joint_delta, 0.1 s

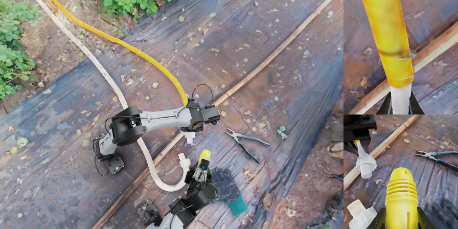R joints 2 63 23 2 -21 -22, 306 -124 104, 72 39 -58, 52 -85 8, 42. L joints -23 121 96 -63 -4 -74, 384 47 56, 6 6 -100, 78 -63 1, 22. Camera 179 -75 1002, 18 22 -96, 79 -62 0

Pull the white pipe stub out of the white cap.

R465513518496554550486 L481526491513511485488
